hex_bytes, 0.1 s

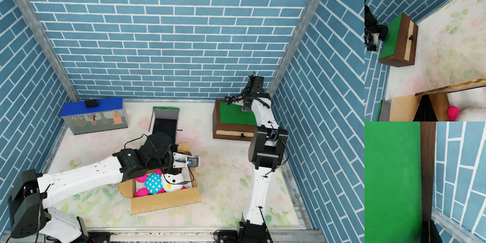R 341 733 750, 7 73 68, 6 -68 73, 0. L 34 660 374, 73 56 40, 0 58 -81, 0. Camera 875, 2 77 64, 100 -2 0

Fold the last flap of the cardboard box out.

800800800800800800FFF81B7FB818800800800FFF
